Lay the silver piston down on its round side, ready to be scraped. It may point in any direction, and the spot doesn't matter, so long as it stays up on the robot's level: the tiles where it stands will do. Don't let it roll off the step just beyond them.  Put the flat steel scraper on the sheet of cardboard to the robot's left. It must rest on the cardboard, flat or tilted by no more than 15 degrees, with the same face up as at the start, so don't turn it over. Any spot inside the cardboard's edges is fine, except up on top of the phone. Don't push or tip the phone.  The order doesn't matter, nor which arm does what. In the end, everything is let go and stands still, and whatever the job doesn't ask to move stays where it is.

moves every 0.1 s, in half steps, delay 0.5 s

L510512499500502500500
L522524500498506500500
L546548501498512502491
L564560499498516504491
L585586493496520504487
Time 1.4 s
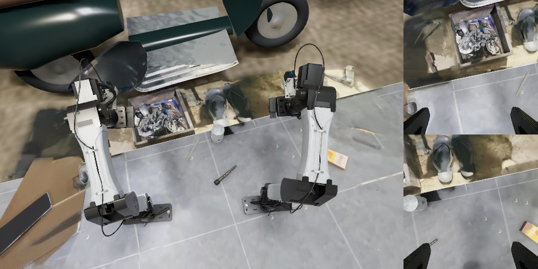C562 R573672370497589546600499508093 L427669357497586550600498508092

L595600494494520503491
L601612493492520503486
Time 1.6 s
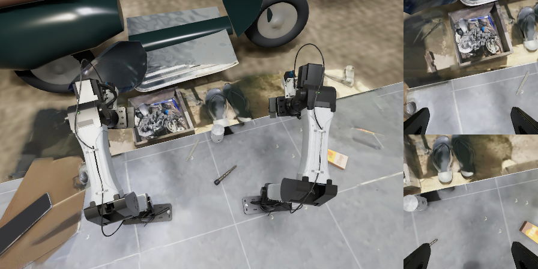C562 R573672370497589546600499508093 L428671357498587549600498507092

L601616495490520503490
L601616495490520503486
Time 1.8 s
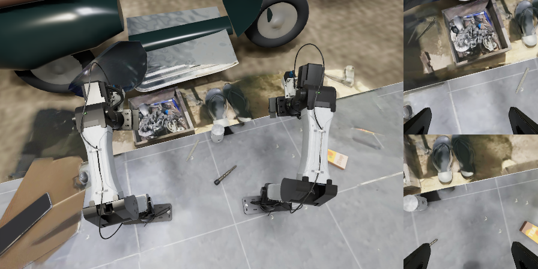C562 R573672370497589546600499508093 L433676358501588548600499501086

L601616497492520503491
L601622497490518503487
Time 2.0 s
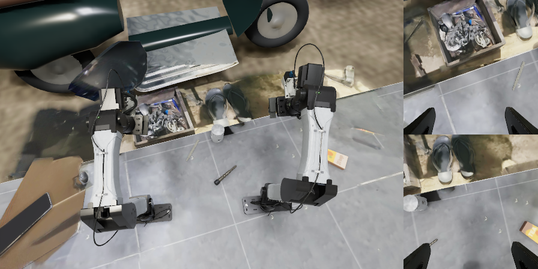C562 R573672370497589546600499508093 L441684358504589546600499492077

L599626494487518505491
L589614495487516505489
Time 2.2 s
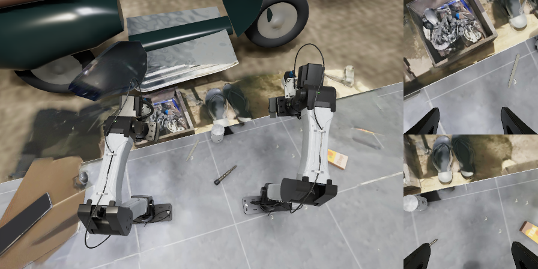C562 R573672370497589546600499508093 L454697358509590542598500480066

L577600496489514505493
L555570498492510503494
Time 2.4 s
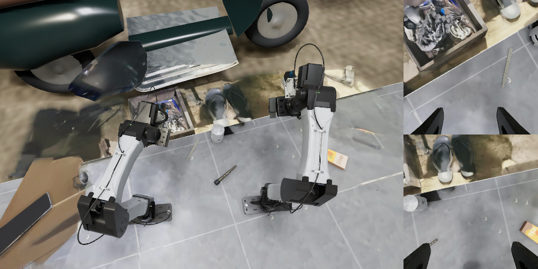C562 R573672370497589546600499508093 L461704358511591541596500474059

L538550498494506503500
L520526500
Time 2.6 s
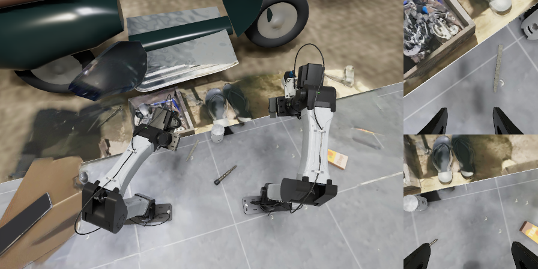C562 R573672370497589546600499508093 L470715358514592537594500466050

L510512501
L502504502
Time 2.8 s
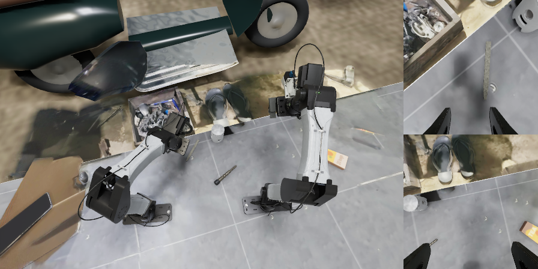C562 R573672370497589546600499508093 L478724357515593533591500459043

L502502504
L502502504
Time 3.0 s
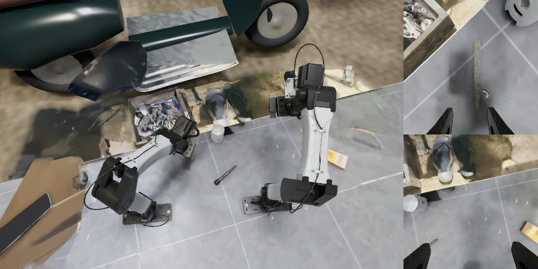C562 R573672370497589546600499508093 L483730357515594530590500456040

L502502504
hold
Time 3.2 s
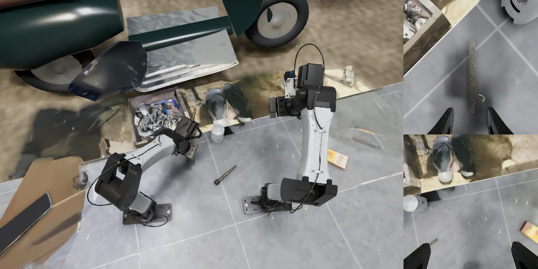C562 R573672370497589546600499508093 L485732357515595529589499455039

hold
hold
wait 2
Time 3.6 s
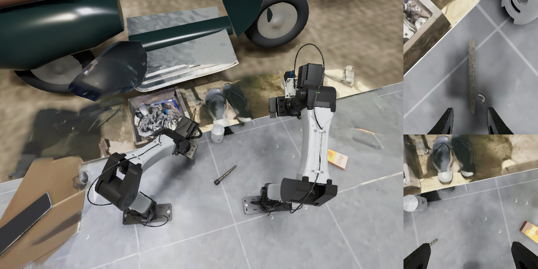C562 R573672370497589546600499508093 L485733357515595529589500455039

L503510506
L509520511
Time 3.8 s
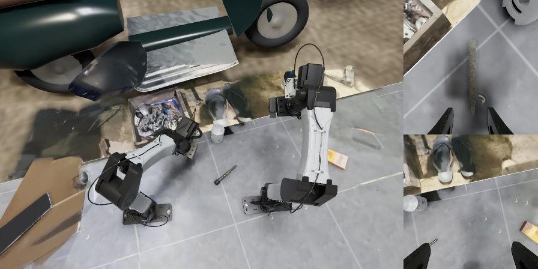C562 R573672370497589546600499508093 L485733357515595529590500456039

L512542519
L514556524
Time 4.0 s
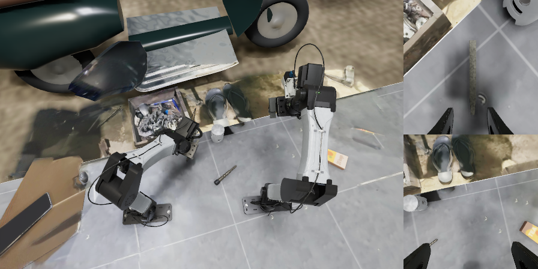C562 R573672370497589546600499508093 L485733357515595529590500456039

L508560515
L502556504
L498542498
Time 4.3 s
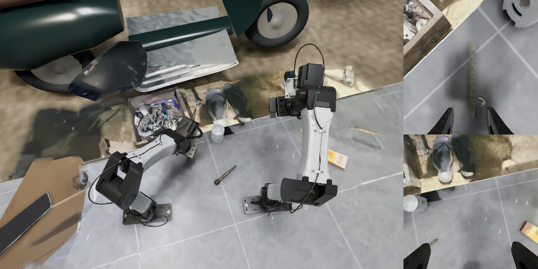C562 R573672370497589546600499508093 L485733358515594530590500456039

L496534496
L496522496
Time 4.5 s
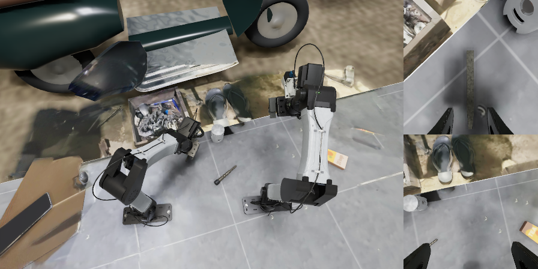C562 R573672370497589546600499508093 L487737361516594531590500456039

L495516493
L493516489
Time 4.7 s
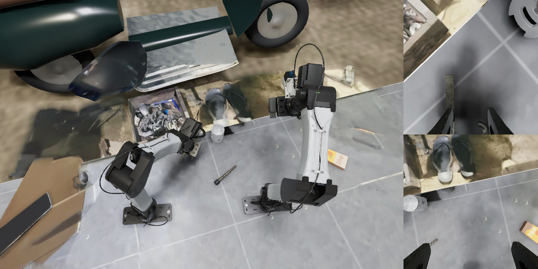C562 R573672370497589546600499508093 L488742362515594530590500456039

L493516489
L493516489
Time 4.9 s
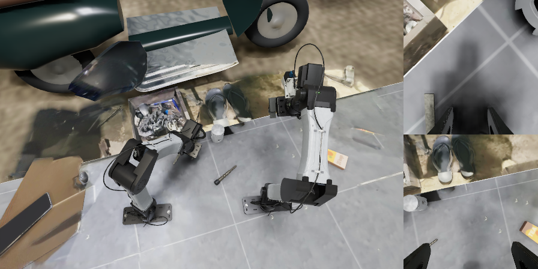C562 R573672370497589546600499508093 L489745363515594530590500456039

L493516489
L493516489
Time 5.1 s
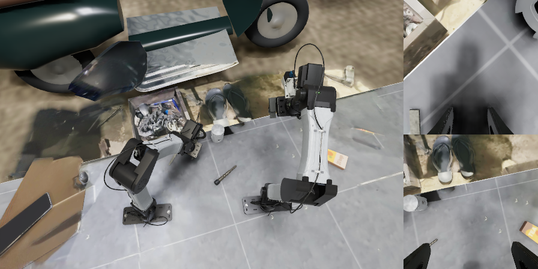C562 R573672370497589546600499508093 L489745363516594532590500456039

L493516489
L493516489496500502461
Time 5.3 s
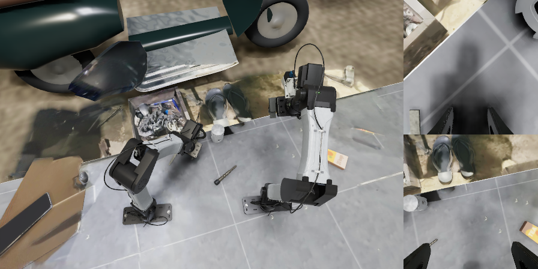C562 R573672370497589546600499508093 L489745363516594532590500456039

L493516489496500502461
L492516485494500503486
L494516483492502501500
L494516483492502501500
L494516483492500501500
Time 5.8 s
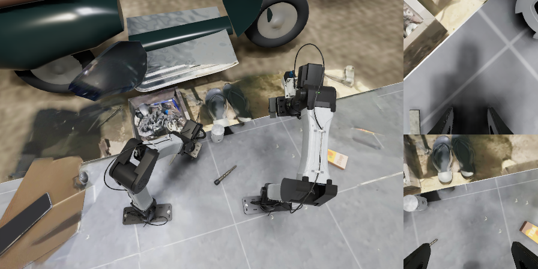C562 R573672370497589546600499508093 L489745364515593533590501456014

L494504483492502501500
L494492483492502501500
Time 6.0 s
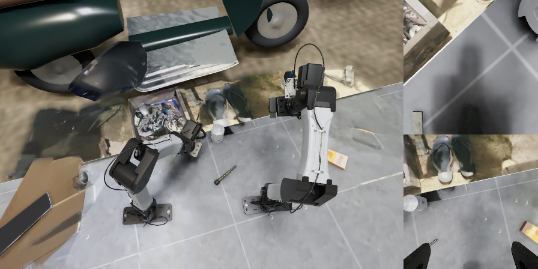C562 R573672370497589546600499508093 L489745364515593534590501456000

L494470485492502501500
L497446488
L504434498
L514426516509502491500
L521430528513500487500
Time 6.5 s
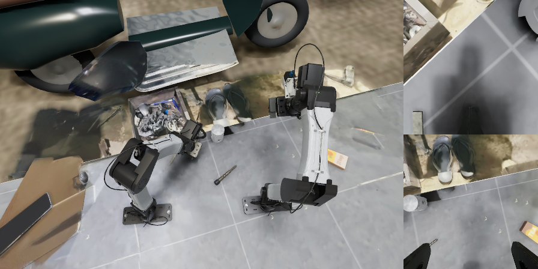C562 R573672370497589546600499508093 L488745364515593533590501456000

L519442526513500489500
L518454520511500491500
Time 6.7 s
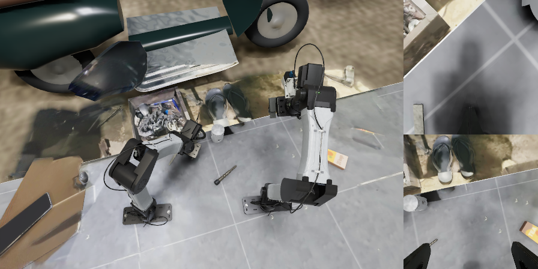C562 R573672370497589546600499508093 L487745361512595528590502456000

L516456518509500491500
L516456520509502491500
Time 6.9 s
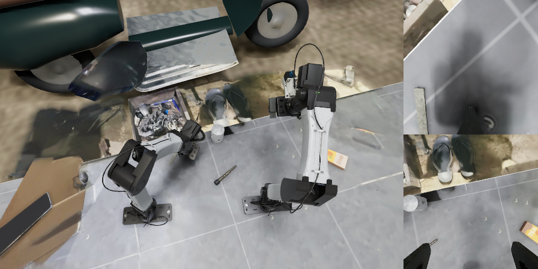C562 R573672370497589546600499508093 L485744359509597524590502456000

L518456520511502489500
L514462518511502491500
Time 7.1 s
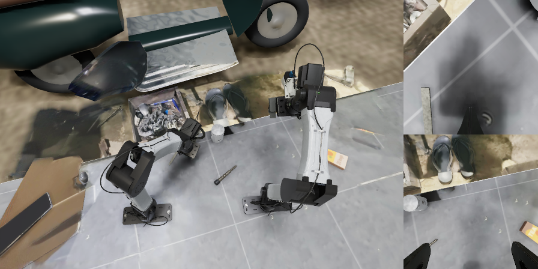C562 R573672370497589546600499508093 L486741360510596526590502456000

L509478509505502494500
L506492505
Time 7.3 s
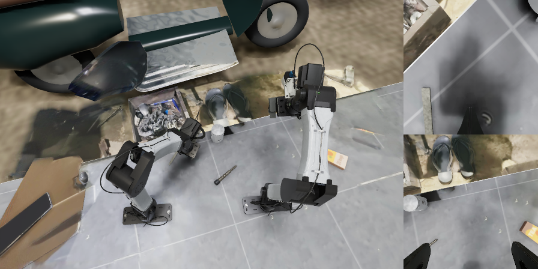C562 R573672370497589546600499508093 L486741360510596526590502456000

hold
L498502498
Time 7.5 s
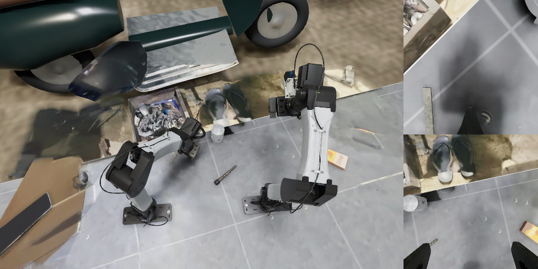C562 R573672370497589546600499508093 L486740361511596527590502456000

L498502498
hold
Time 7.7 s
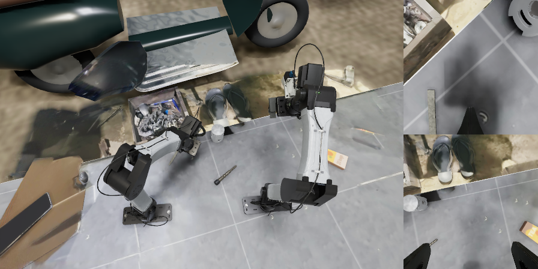C562 R573672370497589546600499508093 L487737362513595530590501456000

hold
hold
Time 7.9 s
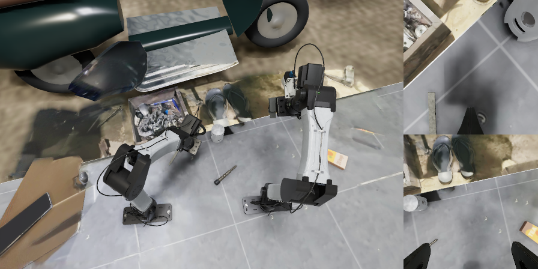C562 R573672370497589546600499508093 L488736363514594530590500456000

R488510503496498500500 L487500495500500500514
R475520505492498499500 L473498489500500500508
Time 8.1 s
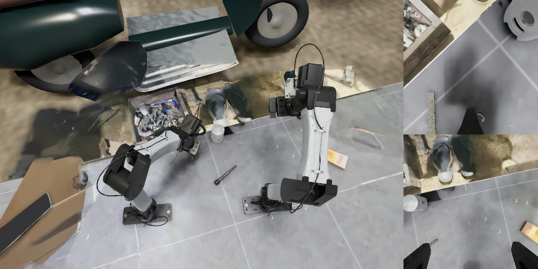C562 R573672370497589546600499508093 L488736362515594530590500456000

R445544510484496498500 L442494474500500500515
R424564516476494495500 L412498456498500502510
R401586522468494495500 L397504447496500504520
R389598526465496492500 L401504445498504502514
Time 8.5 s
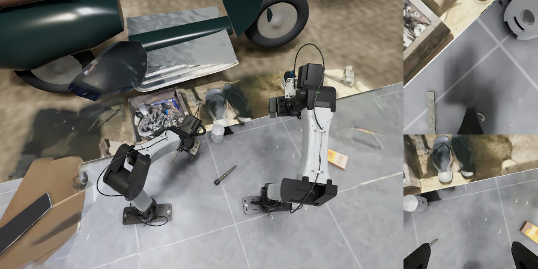C562 R573672370497589546600499508093 L488736362514594530590500456002

R381606526463498490500 L422508454496506502512
R377606525463498490500 L444510460496508502506
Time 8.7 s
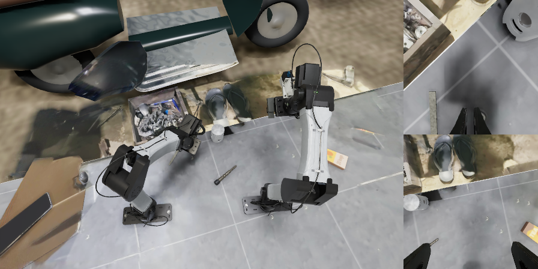C562 R569674370496590544599499511093 L486734362516594531590500456012

R377604525463498490500 L471516473496508502500
R374594531467498490500 L484520476494506501500
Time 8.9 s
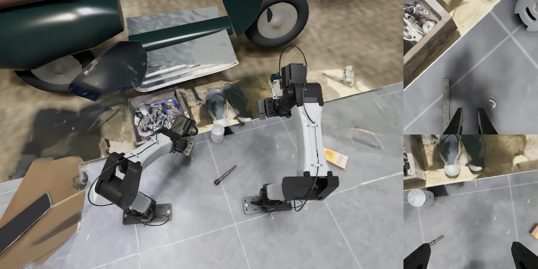C562 R562679372494592538599500516093 L479733359515594532590500457022

R384576530473498493500 L492520481494502501500
R395564525476498495500 L492522481494500501500
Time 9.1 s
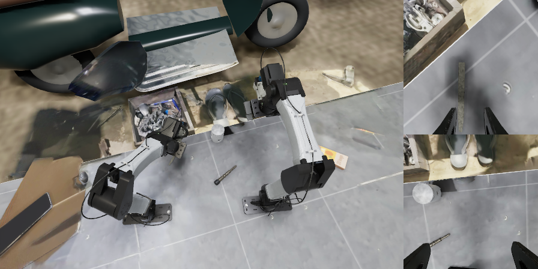C562 R551687374494596527598500520093 L471731356515594532591500458034

R420544518484498498500 L492522481494500501500
R436530513490498501500 L492520481494500501500
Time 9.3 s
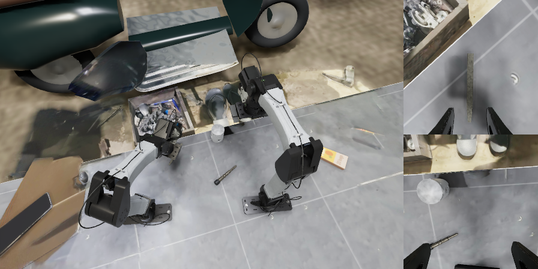C562 R541697375497599514597500524093 L467730355515593533590501457038

R461510506494500503500 L493512489
R475500503 L496506496
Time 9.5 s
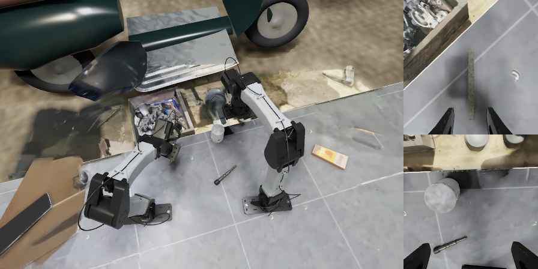C562 R530706378500600503597499526093 L467730354516593533589501455038

R486496501 L498504498
R488496501
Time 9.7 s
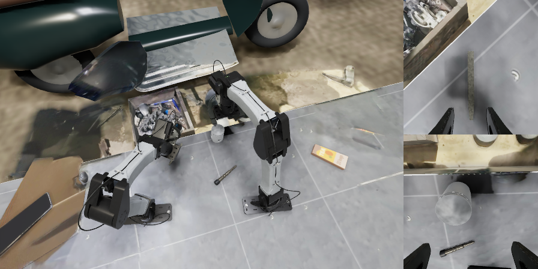C562 R523713380503600496596498528093 L467731354516593532589501455038

R488496501
R488496501
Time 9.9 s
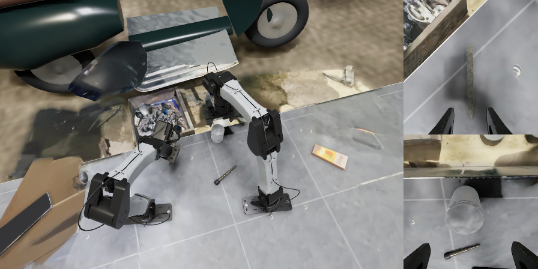C562 R519716381504600493596498528093 L466732353515594530589500455038

R490500499
R492502497
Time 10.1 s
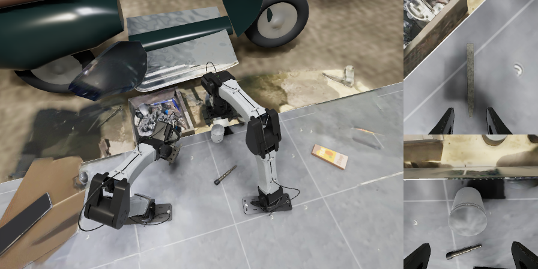C562 R518716381503600493596499528093 L466733352515594530589500455038

R496502498
hold
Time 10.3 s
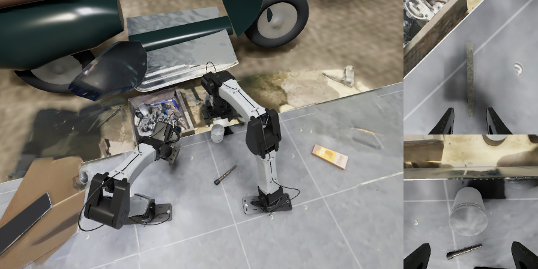C562 R518715381503600493596499528093 L466733352515594530589500455038

hold
hold
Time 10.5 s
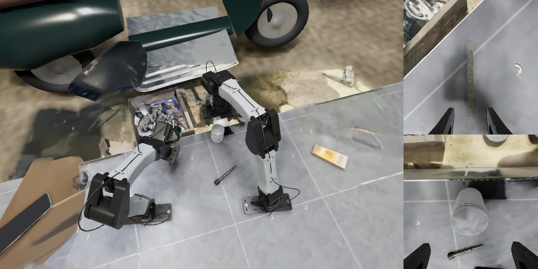C562 R517715381502600493596500528093 L466733352515594530589500455038

R500510500496500498500 L501510506
R502522498490500497500 L505520511
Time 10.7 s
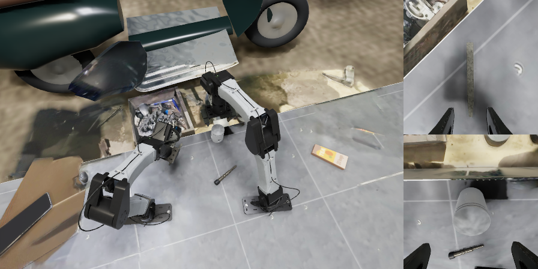C562 R517715381502600492596500528093 L466733352515594530589500455038

R503548494479500494500 L508542517
R505570492469500491500 L510564519494498503500
R507584493467500492500 L507570511490498503500
R509588491469500493500 L504564502492498503500
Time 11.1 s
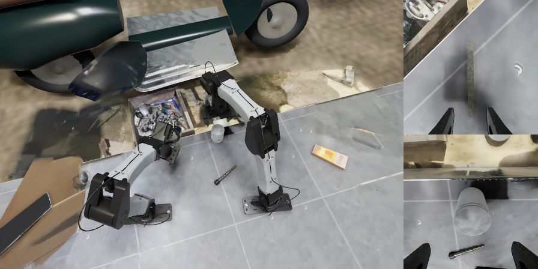C562 R517715381502600492596500528093 L466733352515594530589500455038

R509566491478498498500 L500550496494498503500
R511546495486500501500 L501542492494498503500
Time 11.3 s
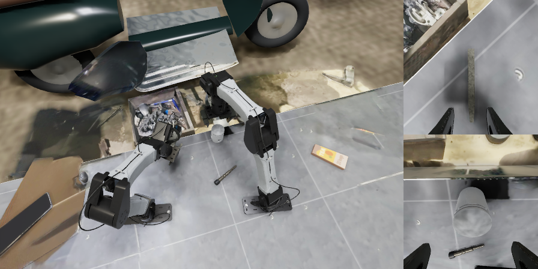C562 R516717381504599489596500528093 L467734355516593533589501455038

R510522499494500501500 L501530492494498501500
R512514501 L499520492494498501500
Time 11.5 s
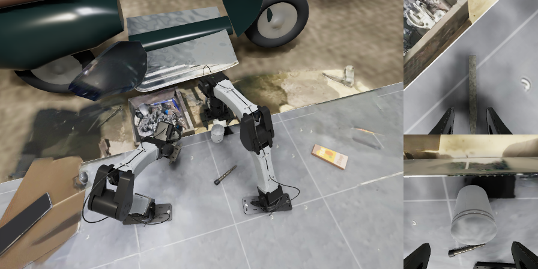C562 R516726379508597477596499528093 L467740357516593532589500455038

R514514499 L499516492494498503500
R514512501 L501516490494498503500
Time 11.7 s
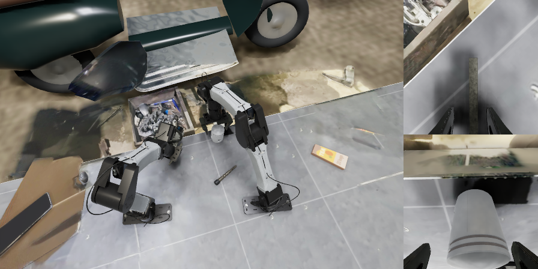C562 R516732378510595471596498528093 L468743358516593532589500455038

R514512501 L501516490494498503500
R514512501 L499516492494498503500
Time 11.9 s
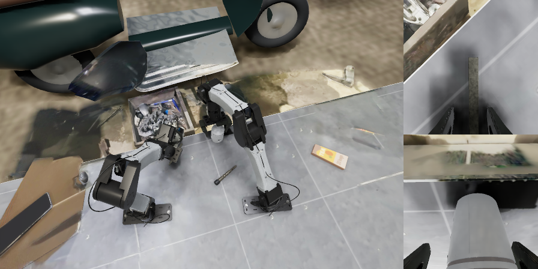C562 R516734377510594468596499528093 L468745358516593532589500455038

R512510499 L499516492494498503500
R510508497 L499516492494500503500
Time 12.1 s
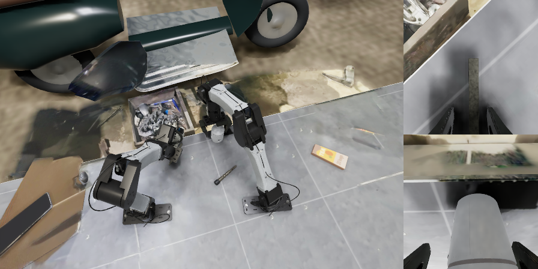C562 R516734377510594468596499528093 L468745358516593533589500455038

R504504496498498500460 L499516492494500503462
R502502498498498500460 L499516492494500503462
R500500500500500500460 L497510488494500503486
R500500502500500500460 L497510490494500503491
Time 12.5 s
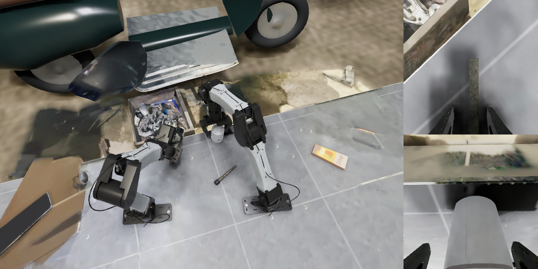C562 R517735378510594467596500528093 L468745358516593533590500456038

R500500500500500500460 L497510490494500503491
R498500500500500500460 L497510490494500503491
